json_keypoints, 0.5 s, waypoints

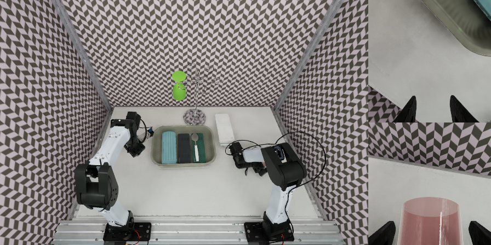R 323 -381 37, 24 -91 -35, -96 -27 2, 92. L 327 303 129, 12 9 -99, -69 -71 -15, 42. Camera -117 57 897, 63 0 -77, 0 -100 0
{"right": {"points": [293.8, -272.6, 79.1, 377.0, -366.3, 36.1, 269.0, -396.3, 38.7]}, "left": {"points": [311.8, 291.9, 247.1, 305.5, 280.9, 123.9, 348.1, 324.6, 133.2]}}

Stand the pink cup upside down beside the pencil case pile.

{"right": {"points": [294.9, -263.7, 71.8, 377.9, -358.6, 30.9, 269.6, -387.9, 33.1]}, "left": {"points": [311.9, 291.9, 247.0, 305.6, 280.9, 123.8, 348.0, 324.4, 133.1]}}
